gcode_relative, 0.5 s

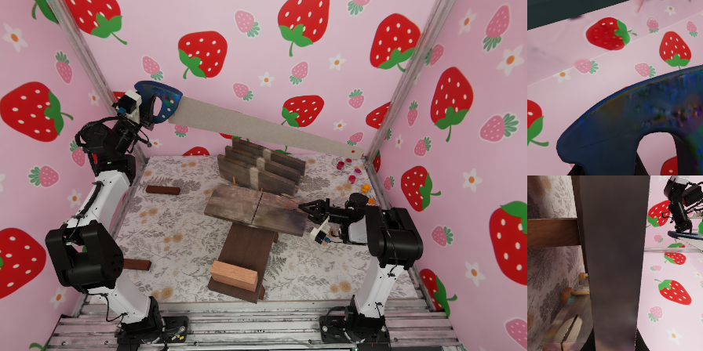R 349 -168 149, 22 97 0, 1 0 100, 19. L 496 295 518, 78 -44 45, -18 -84 -51, 27. Camera -122 -29 871, 66 0 -75, 0 -100 0

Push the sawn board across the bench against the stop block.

T1 G91 G1 X-55.9 Y11.1 Z5.5 A0.3 B-0.7 C-0.7 S0.1
T2 G91 G1 X0.0 Y0.0 Z0.0 A0.0 B0.0 C0.0 S0.0
